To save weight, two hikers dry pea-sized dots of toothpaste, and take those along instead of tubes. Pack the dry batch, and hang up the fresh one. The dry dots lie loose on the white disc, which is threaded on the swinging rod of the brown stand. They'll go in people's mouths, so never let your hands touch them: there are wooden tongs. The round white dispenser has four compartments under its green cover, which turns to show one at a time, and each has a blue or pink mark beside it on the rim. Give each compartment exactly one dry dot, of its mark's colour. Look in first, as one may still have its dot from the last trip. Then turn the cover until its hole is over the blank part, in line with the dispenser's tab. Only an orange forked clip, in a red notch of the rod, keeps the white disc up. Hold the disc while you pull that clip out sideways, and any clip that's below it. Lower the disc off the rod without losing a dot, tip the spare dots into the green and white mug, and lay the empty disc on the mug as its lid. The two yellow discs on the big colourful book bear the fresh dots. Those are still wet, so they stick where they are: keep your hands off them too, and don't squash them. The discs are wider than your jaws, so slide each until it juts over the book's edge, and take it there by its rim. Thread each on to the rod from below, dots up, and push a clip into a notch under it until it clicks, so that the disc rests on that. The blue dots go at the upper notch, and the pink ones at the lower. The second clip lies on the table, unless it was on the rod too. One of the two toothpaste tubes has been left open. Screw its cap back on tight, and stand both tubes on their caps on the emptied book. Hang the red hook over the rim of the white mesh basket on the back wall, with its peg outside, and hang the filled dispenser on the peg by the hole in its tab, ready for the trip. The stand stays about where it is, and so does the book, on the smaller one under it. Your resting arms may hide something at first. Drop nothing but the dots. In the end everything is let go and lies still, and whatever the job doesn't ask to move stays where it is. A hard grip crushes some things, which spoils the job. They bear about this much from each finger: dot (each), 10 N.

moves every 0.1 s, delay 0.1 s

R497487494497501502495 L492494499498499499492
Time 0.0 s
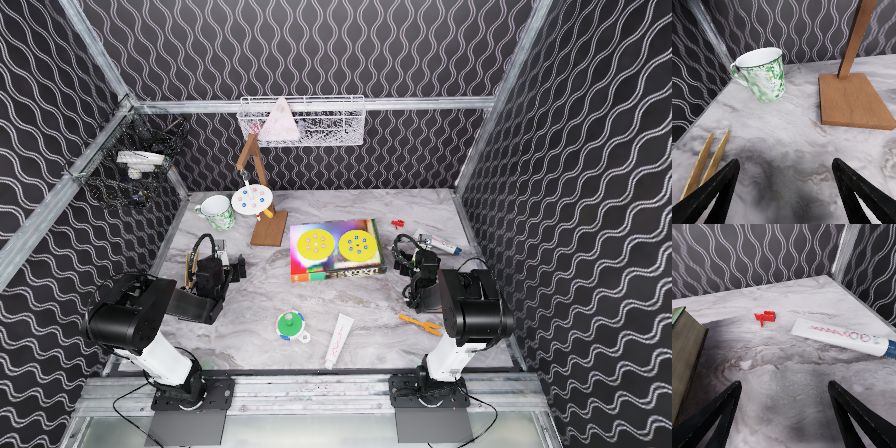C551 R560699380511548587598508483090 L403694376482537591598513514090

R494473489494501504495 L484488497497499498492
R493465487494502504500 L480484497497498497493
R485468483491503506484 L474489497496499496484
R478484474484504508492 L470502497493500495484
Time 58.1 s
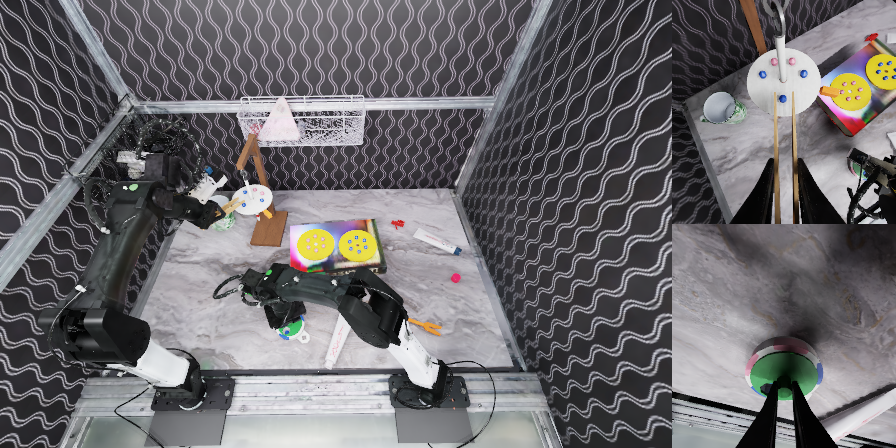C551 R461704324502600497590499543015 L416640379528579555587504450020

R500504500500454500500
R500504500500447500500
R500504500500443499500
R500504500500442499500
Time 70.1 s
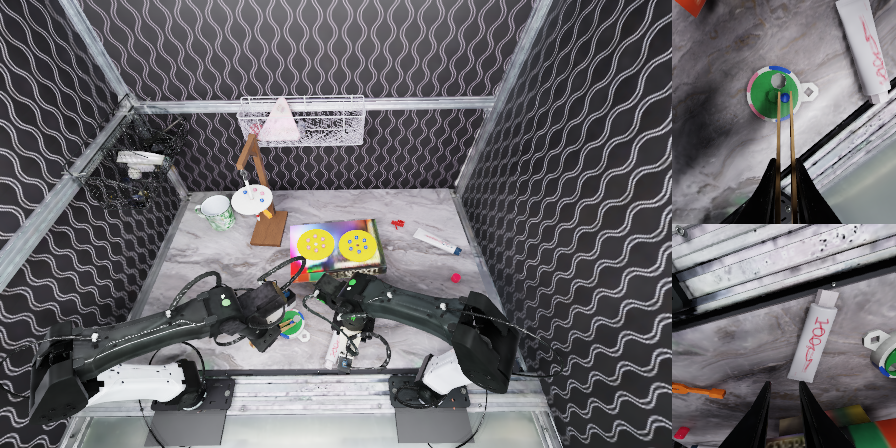C551 R506695314500600503403499524030 L452688315517597517574499433017

L497498501
L498498500
L498498499
hold
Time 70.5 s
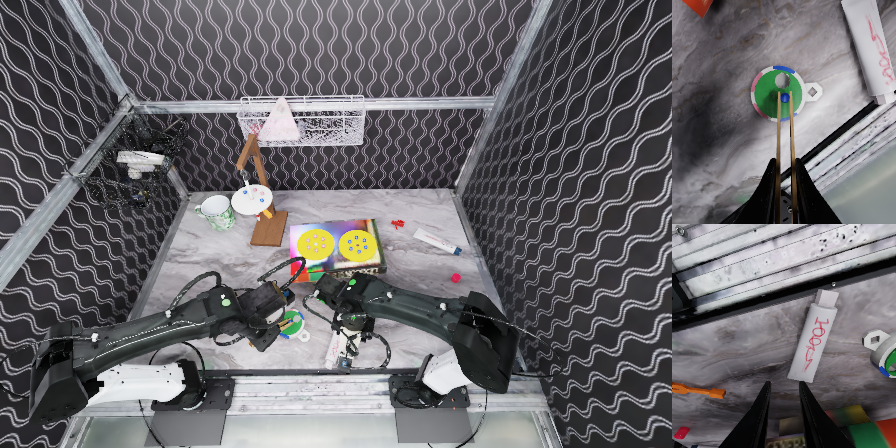C551 R506695314500600503403499524030 L452688315516597519574501433017

hold
hold
hold
hold
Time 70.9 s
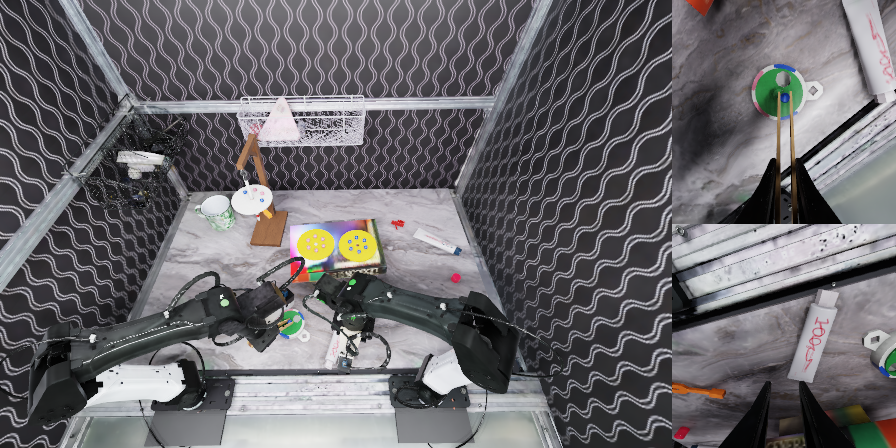C551 R506695314500600503403499524030 L451687315516597519574501433017

hold
L507501507
L513502514500499501500
L515506517
L517508518
L513505513
L509502508
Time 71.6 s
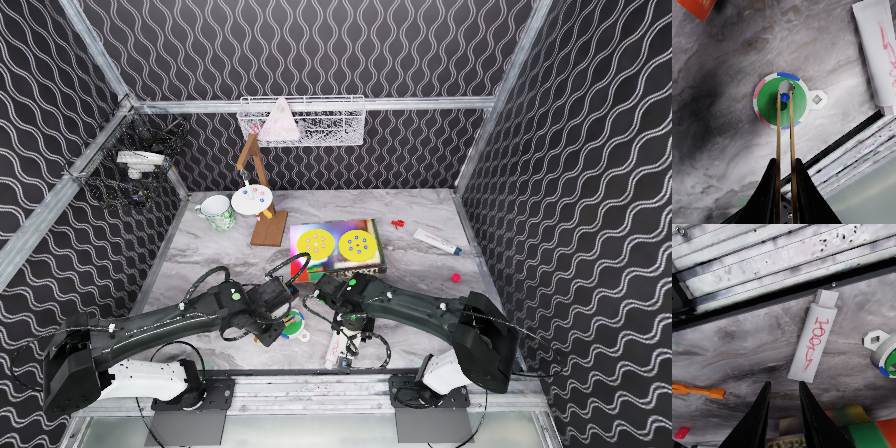C551 R506695314500600503403499524030 L454690319513597518576502435017

L507500505
L506499504
L506499504
L506499504
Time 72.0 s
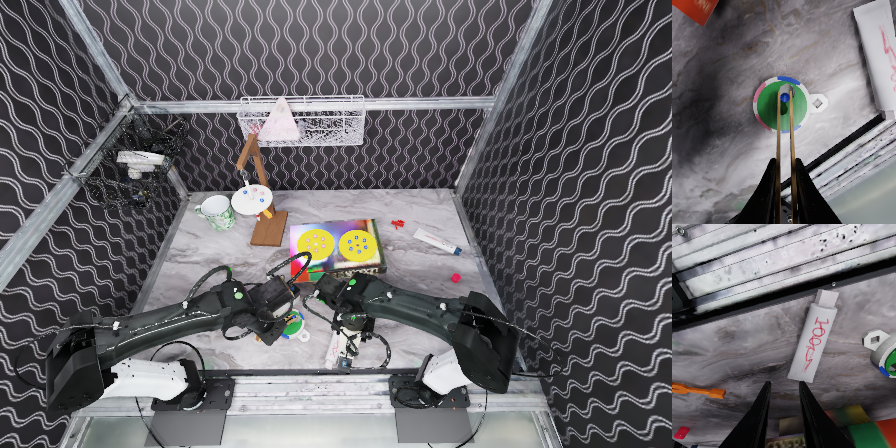C551 R506695314500600503403499524030 L454690319514597518576502435017

L505499504501502499504
L504499503
L503499502
hold
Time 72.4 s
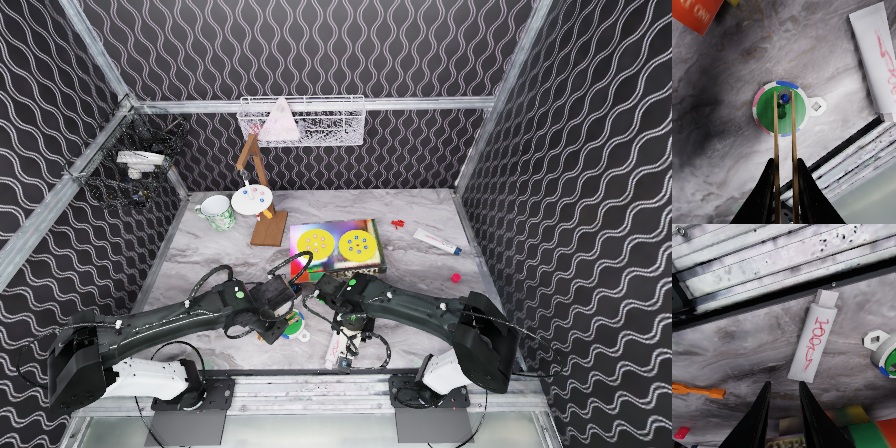C551 R506695314500600503403499524030 L455690320515597519575502434020

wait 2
L500485500503499494500
L501470501507499488500
L501468501508500487500
L494469506509497487500
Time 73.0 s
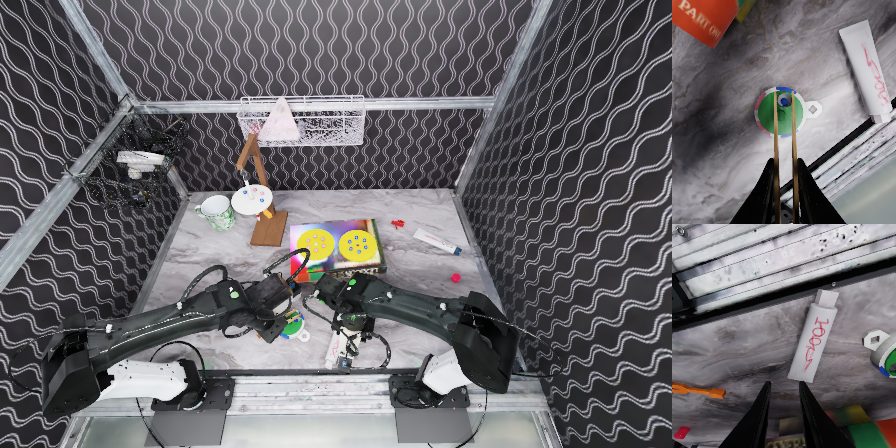C551 R506695314500600503403499524030 L456685321521595523575500434020

L486477511508495489500
R489501503500505500510 L476490518507492493500
R478501506500510500510 L469502521507491496500
R468501510500515500506 L465513522505491499500
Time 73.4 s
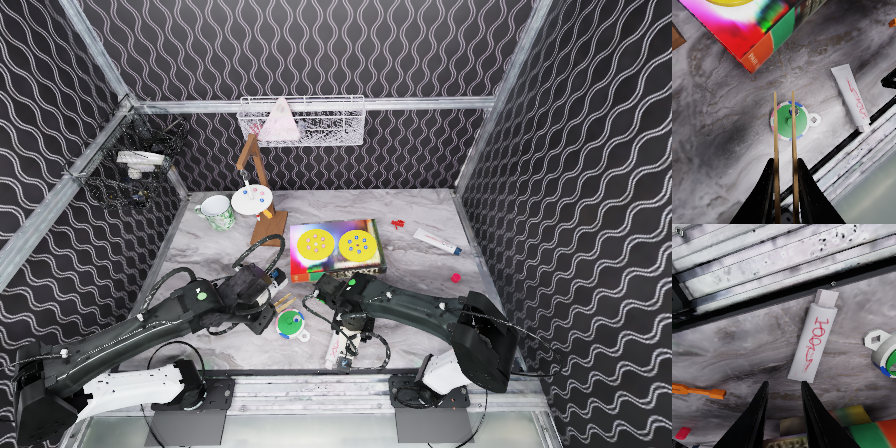C551 R505695314501600503403500526037 L451677326529589535580497440020

R472499508501512501500 L477513514503495500500
R471498508501513502500 L479510515504495499500
R469499508501515502500 L478509517505494498500
R462499511501517502500 L469511522505491498500
